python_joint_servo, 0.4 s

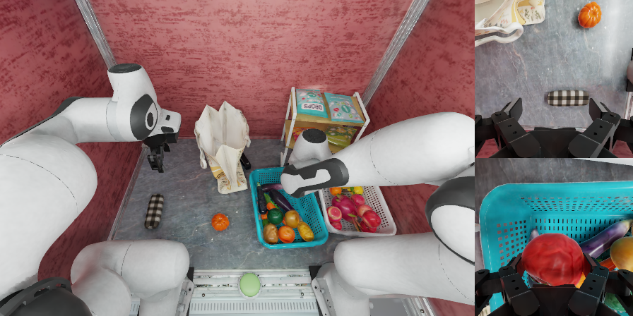R joints 0 -14 24 -164 5 157 60, 358 -176 123, 11 -2 -99, -99 -7 -11, 69. L joints 1 -41 0 -152 0 111 45, 333 309 318, 1 -1 -100, -100 -2 -1, 85. Camera -115 71 870, 64 -2 -77, -1 -100 1
right.servo_j([-0.006, -0.240, 0.410, -2.861, 0.082, 2.732, 1.045])
right.gripper.move(0.069)
left.servo_j([0.010, -0.723, 0.003, -2.650, -0.006, 1.941, 0.784])
left.gripper.move(0.085)

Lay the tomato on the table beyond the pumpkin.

right.servo_j([0.232, -0.341, 0.449, -2.790, 0.149, 2.618, 0.823])
right.gripper.move(0.029)
